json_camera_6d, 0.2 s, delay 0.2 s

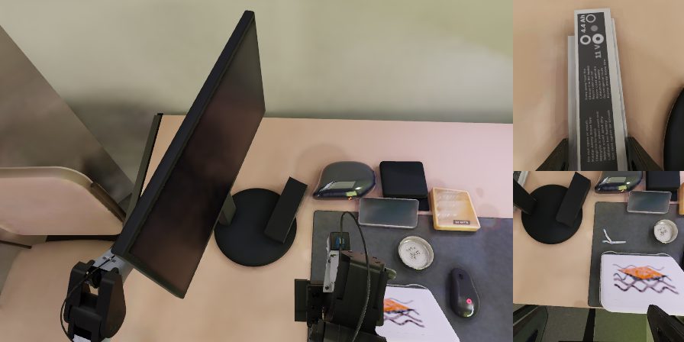R 137 211 638, 10 2 99, 99 0 -10, 92. L -157 83 1093, 30 -10 95, 92 28 -27, 52. Camera 985, -9 -50 -86
{"right": {"position": [0.137, 0.211, 0.638], "rotation": [-0.002, -1.000, 0.016, 0.995, -0.004, -0.102], "gripper": 0.092}, "left": {"position": [-0.157, 0.083, 1.093], "rotation": [0.240, -0.954, -0.181, 0.922, 0.283, -0.266], "gripper": 0.052}}

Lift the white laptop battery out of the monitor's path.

{"right": {"position": [0.137, 0.211, 0.638], "rotation": [-0.002, -1.000, 0.016, 0.995, -0.004, -0.102], "gripper": 0.092}, "left": {"position": [-0.163, 0.077, 1.081], "rotation": [0.240, -0.955, -0.171, 0.922, 0.280, -0.267], "gripper": 0.011}}
